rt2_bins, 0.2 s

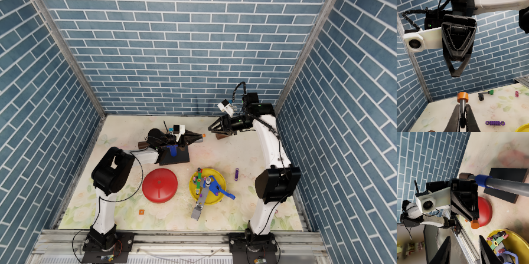R 373 -130 317, 9 88 -47, 35 -47 -81, 33. L 374 -71 264, -3 -98 22, -97 -3 -25, 6. Camera -108 -59 899, 63 -1 -78, 0 -100 2

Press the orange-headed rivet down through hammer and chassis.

0 128 128 128 128 128 128 164 128 128 128 128 129 129 255
